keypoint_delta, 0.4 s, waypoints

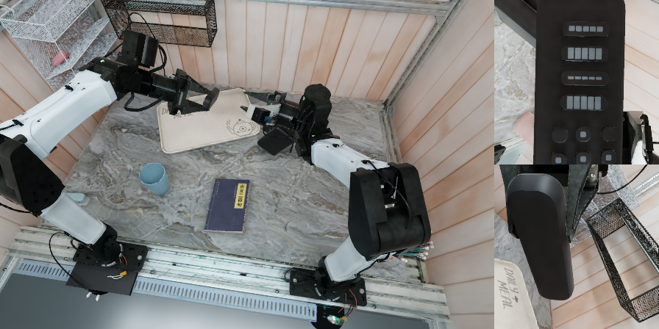R 1 472 494, -89 -1 46, 28 -80 53, 35. L -106 471 496, 86 49 14, 39 -80 45, 40. Camera 760, 0 85 53, 100 0 0

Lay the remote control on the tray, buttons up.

R513519480501517488498541503 L484529524450583489473514527
